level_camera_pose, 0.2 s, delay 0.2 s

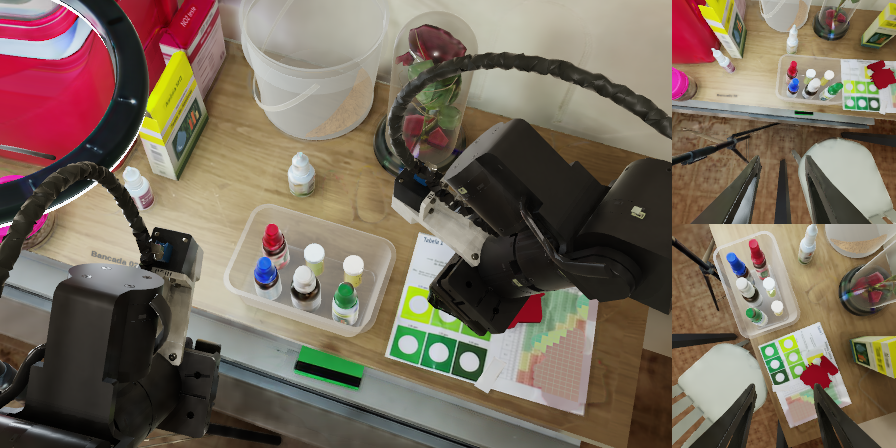R 112 632 273, -32 91 26, 62 0 79, 58. L -129 609 196, 13 82 56, 97 0 -23, 46. Camera 777, 0 89 46, 100 0 0
R528658318468591526562500579058 L468652299513582556597500477046

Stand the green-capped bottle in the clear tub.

R530656317467591526562500578058 L468652299513582556597500477047
